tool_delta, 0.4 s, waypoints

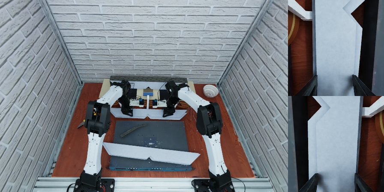R 144 837 542, -32 94 -4, 0 4 100, 59. L -74 836 545, 32 94 -5, -1 -5 -100, 59. Camera 890, 1 78 63, 100 -1 0

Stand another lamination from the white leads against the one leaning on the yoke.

R509470465498500500483 L510531468501499500483
